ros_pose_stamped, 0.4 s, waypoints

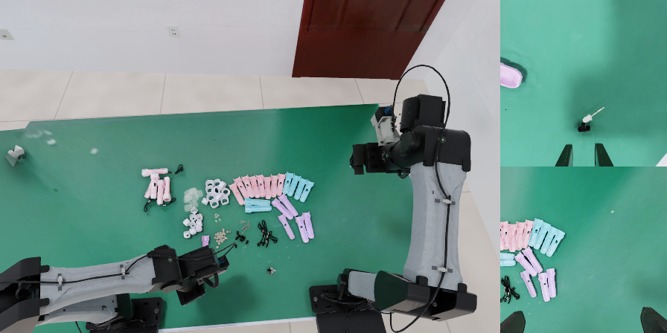R 270 -354 315, 45 1 -89, -1 -100 -2, 92. L 57 115 44, 2 -9 -100, -92 -39 2, 18. Camera -85 -31 900, 52 -3 -85, -7 -100 0
right_pose: {position: {x: 0.2697, y: -0.3544, z: 0.3148}, orientation: {x: -0.972, y: 0.008, z: -0.233, w: 0.009}}
right_gripper: {position: 0.0922}
left_pose: {position: {x: 0.0570, y: 0.1148, z: 0.0441}, orientation: {x: 0.834, y: -0.550, z: 0.033, w: 0.033}}
left_gripper: {position: 0.0185}

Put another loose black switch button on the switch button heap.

right_pose: {position: {x: 0.2697, y: -0.3543, z: 0.3150}, orientation: {x: -0.972, y: 0.007, z: -0.233, w: 0.009}}
left_pose: {position: {x: 0.0541, y: 0.1235, z: 0.0336}, orientation: {x: 0.837, y: -0.547, z: 0.019, w: 0.020}}
left_gripper: {position: 0.0196}
